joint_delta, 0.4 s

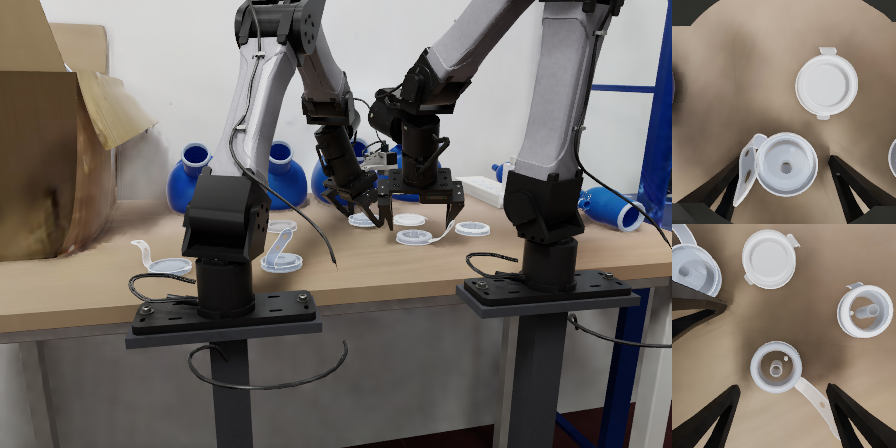R joints 25 83 41 -31 17 40, 267 -121 39, 36 -14 -92, -29 -96 4, 92. L joints -26 127 91 -34 17 36, 416 -57 16, 15 -39 -91, -91 -40 2, 92. Camera -577 173 276, 95 -17 -26, -17 -98 0

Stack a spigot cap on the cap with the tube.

R498511504537507501500 L500500500501496498458
